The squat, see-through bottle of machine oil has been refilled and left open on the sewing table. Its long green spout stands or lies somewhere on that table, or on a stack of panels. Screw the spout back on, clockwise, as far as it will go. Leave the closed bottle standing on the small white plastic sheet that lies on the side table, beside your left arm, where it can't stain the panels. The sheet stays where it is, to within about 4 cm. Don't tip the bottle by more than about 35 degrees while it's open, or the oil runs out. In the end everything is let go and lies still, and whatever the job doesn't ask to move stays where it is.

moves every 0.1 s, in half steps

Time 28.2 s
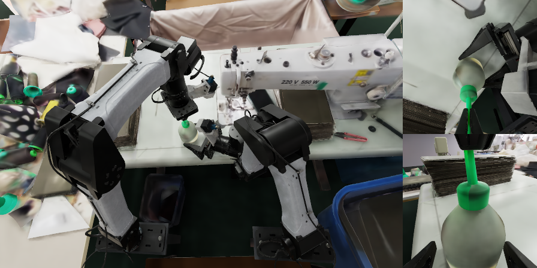C562 R480663336409514539540502592082 L478640338501600500551499414004

R568490471495500488505 L485454489
R562494469493498486500 L461466470496492502496
R554500467491496484500 L438470457498488502496
R539508472489496485500 L438476459500488500496
R531514474487496485500 L434480455502488500496
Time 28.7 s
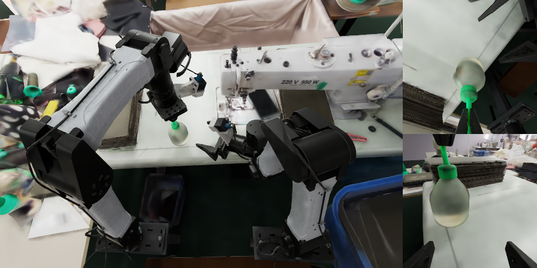C562 R492656333410518540541498591086 L470632332501600499556499417004

R525520475485496487500 L434492457502488500496
R527520475485498487500 L426500452500488500496
R523520479487498489500 L442500467502490500496
R519520481488498491500 L443498469504492500496
R515522483488498493500 L440500465504494500496
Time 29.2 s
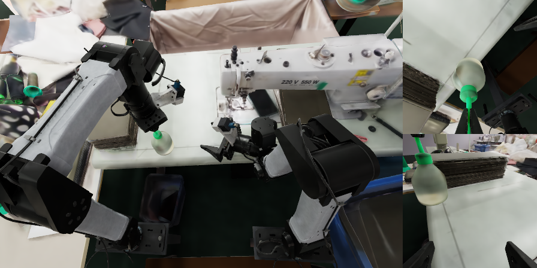C562 R495656331411523539540499592086 L458631323500600498564498423004

R515520483488498493500 L426502456502492500496
R513516485490500494500 L441500469504494500496
R511514487492500496500 L444500467504496500496
R509516486492500496500 L438506463502498502496
R507520488490500496500 L424508454500496502496
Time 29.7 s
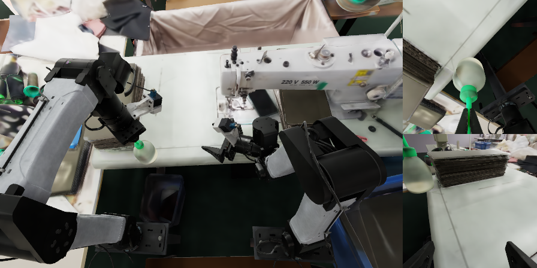C562 R496656330411525538539499592086 L444631315501600499570498428004

R507518488492500498500 L442504465
R506516490492500498500 L442504465502500502496
R506512492494500498500 L438508461500500502496
R504508496 L422510452498498502496
R502504496 L440508461
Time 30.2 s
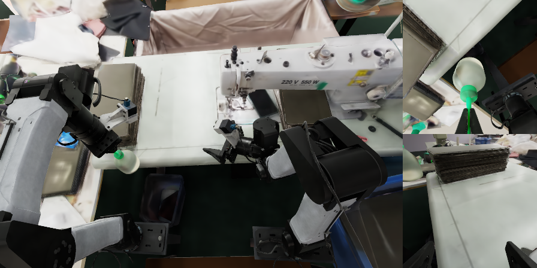C562 R497658329412527538540502592086 L431630308501600500575499434004

L442508461500504502496
L440510457498504502496
L426510450498500502496
L444508459
L444510459498504502496
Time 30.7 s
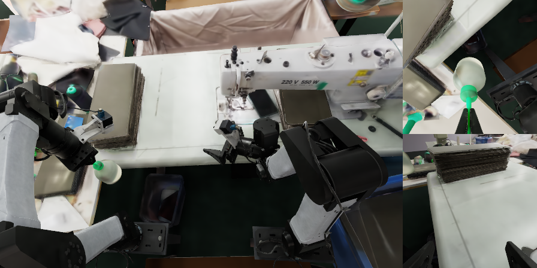C562 R497658329411528537539502592086 L418631300501600500578500438004

L440510457498504500496
L428510450498502500496
L446510461
L448510463498508500496
L440510461498506500496
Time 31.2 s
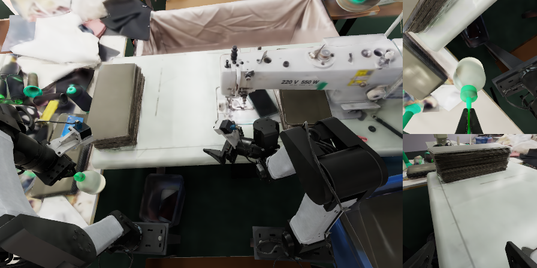C562 R497658329411528537539502592086 L407631293500600500580500440004

L426512454498502500496
L440510467
L437506473502506504496
L429504470502504504496
L416504462502500504496
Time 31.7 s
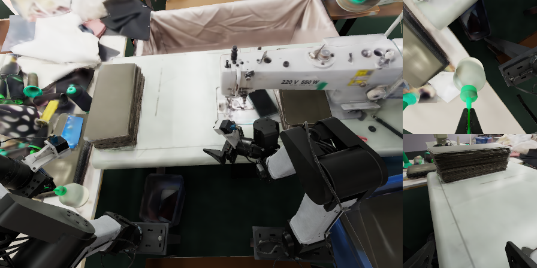C562 R497658329411528537539502592086 L393632283502600499584498446004

L431506471
L433512471502506504496
L431518469500504504496
L422522462
L439518475
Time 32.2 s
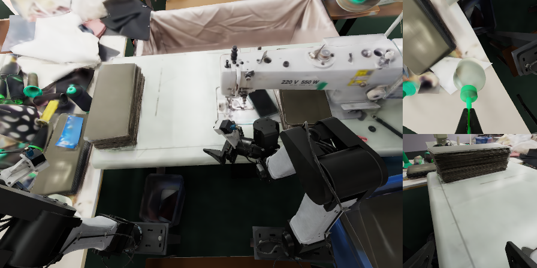C562 R497658329411528537539502592086 L381635275502600499586498449004

L449524481500506504496
L459528486502506504496
L459534484
L463534486500502504496
L470534491
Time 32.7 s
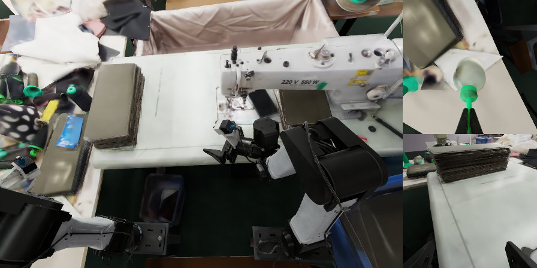C562 R497658329411528537539502592086 L374639273500600500585500448004

L478530491
L484530491
L486530491
L488532491
L488532491
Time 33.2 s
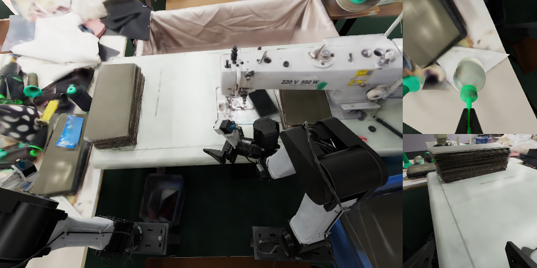C562 R497658329411528537539502592086 L371642272499600500585501448004

L491532490
L492526492
L496520494
L498518494
L500516494
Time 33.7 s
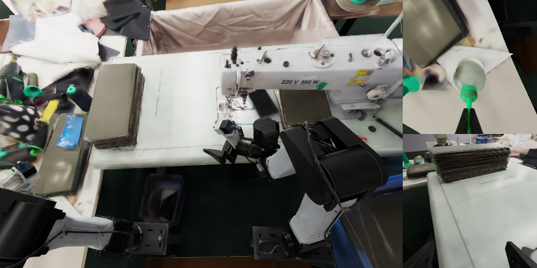C562 R497658329411528537539502592086 L370643272499600500585501448004

L500516494
L500516494
L500514494
L500508496
hold
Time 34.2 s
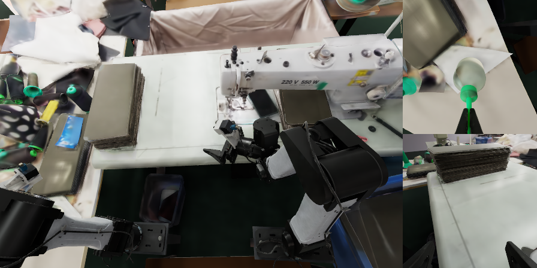C562 R497658329411528537539502592086 L370645271500600500585500447004

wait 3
L500506500
L500512500
L500516500
L500518500
L498518500
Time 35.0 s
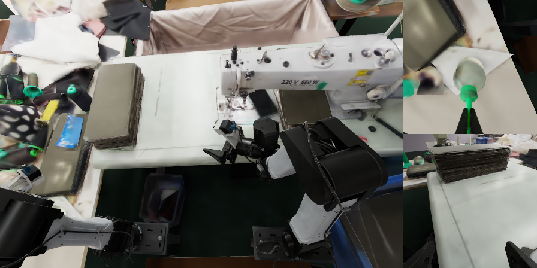C562 R497658329411528537539502592086 L370648271501600499585499447004

L498516500
L496516502
L496516502
L496516502
L496518502
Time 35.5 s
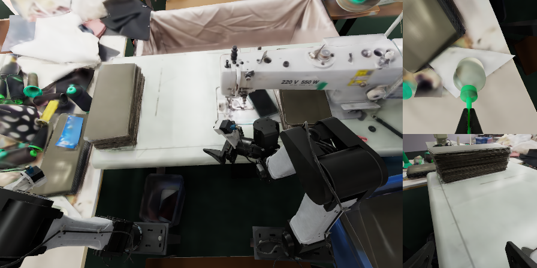C562 R497658329411528537539502592086 L370650271501600499585499447004

L500500500
L500500500
L500498500
hold
L498498500500500500526
L498498500500500500526
L498498500500500500519
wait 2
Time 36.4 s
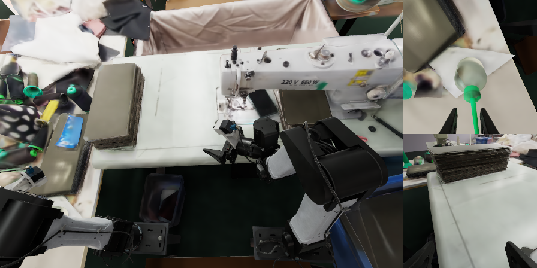C562 R497658329411528537539502592086 L370650271501600499585499447029

hold
L498482502500500500505
L498466502500500502505
L500430500500500502514
L506404500500500500511
L510406499500500498511
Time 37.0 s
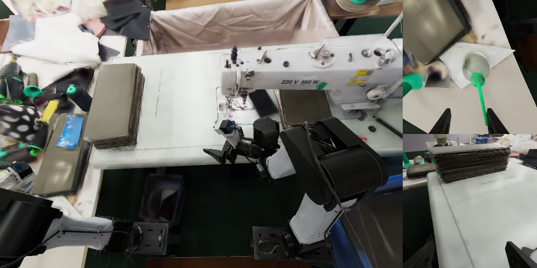C562 R497658329411528537539502592086 L368642271498600500585502447045

L520422497498500494505
L528458495499500490500
L526480495499500490500
L520494497498500492500
L512496499
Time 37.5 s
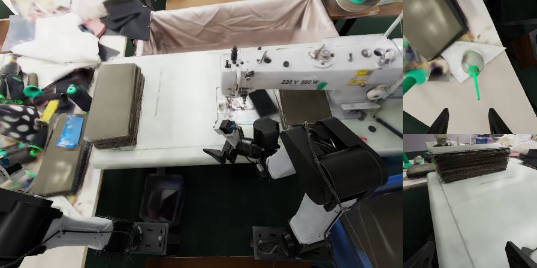C562 R497658329411528537539502592086 L369633271500600499585500447049

L508496498
L506496500
L504496500
L502496500
hold
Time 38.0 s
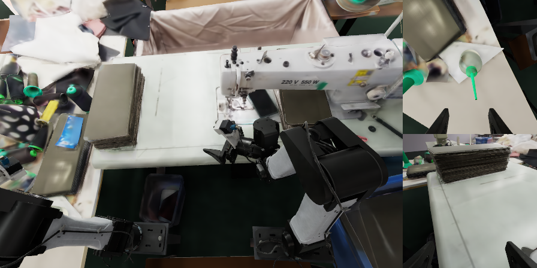C562 R497658329411528537539502592086 L370632271501600499585499447049

hold
hold
hold
hold
hold
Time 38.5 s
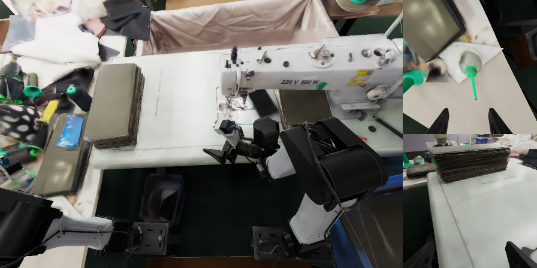C562 R497658329411528537539502592086 L370632271501600499585499447049

hold
hold
hold
hold
hold
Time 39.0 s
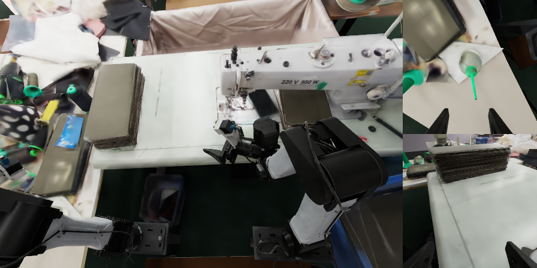C562 R497658329411528537539502592086 L370632271501600499585499447049

hold
hold
hold
hold
hold
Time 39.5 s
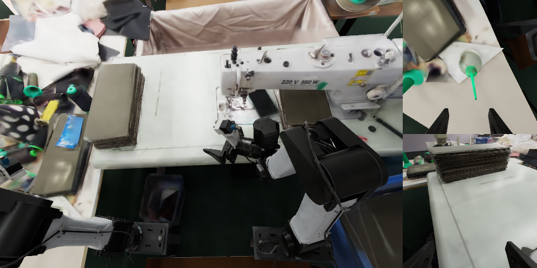C562 R497658329411528537539502592086 L370632271501600499585499447049

done
